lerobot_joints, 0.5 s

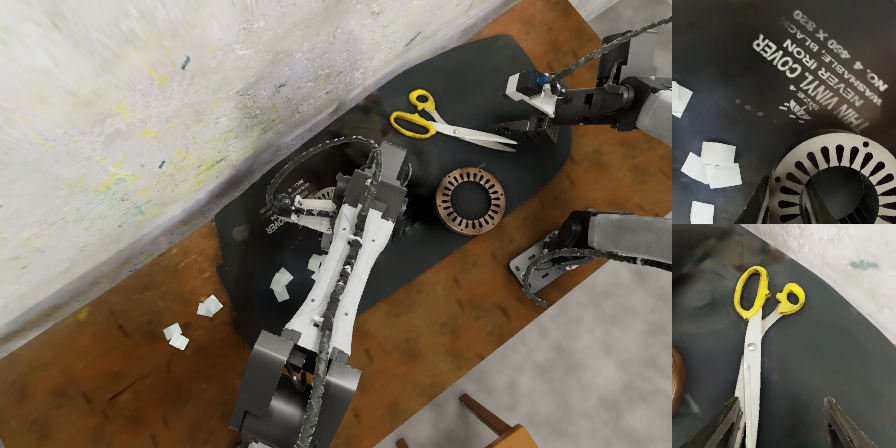R joints -35 76 34 -28 -46 -73, 268 -349 72, 61 46 -65, 68 -73 12, 60. L joints -55 120 91 -65 -20 -100, 265 33 46, 24 25 -94, 70 -71 0, 24. Camera 153 88 764, 15 -10 -98, -54 -84 0
{"right_j1.pos": -35.0, "right_j2.pos": 75.7, "right_j3.pos": 33.6, "right_j4.pos": -27.8, "right_j5.pos": -46.4, "right_j6.pos": -72.6, "right_grip.pos": 64, "left_j1.pos": -55.0, "left_j2.pos": 119.9, "left_j3.pos": 90.8, "left_j4.pos": -64.8, "left_j5.pos": -19.9, "left_j6.pos": -100.3, "left_grip.pos": 26}

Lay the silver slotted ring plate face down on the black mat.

{"right_j1.pos": -35.5, "right_j2.pos": 78.3, "right_j3.pos": 30.6, "right_j4.pos": -31.6, "right_j5.pos": -46.6, "right_j6.pos": -74.3, "right_grip.pos": 65, "left_j1.pos": -54.7, "left_j2.pos": 120.8, "left_j3.pos": 91.6, "left_j4.pos": -65.4, "left_j5.pos": -24.1, "left_j6.pos": -100.3, "left_grip.pos": 0}
